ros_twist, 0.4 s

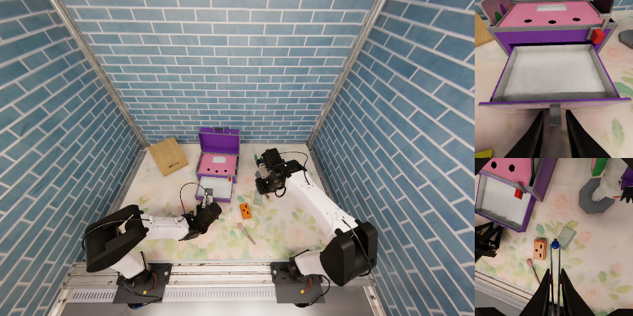R 293 -177 166, 25 21 -95, 31 -94 -13, 17. L 290 60 36, 81 -9 -57, -10 -99 1, 31. Camera -54 -58 801, 64 -1 -77, -1 -100 1

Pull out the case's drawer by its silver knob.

right_twist: {linear: {x: -0.081, y: 0.097, z: -0.066}, angular: {x: -0.21, y: 0.32, z: -0.04}}
right_gripper: {position: 0.014}
left_twist: {linear: {x: 0.000, y: 0.000, z: 0.000}, angular: {x: 0.00, y: 0.00, z: 0.00}}
left_gripper: {position: 0.032}
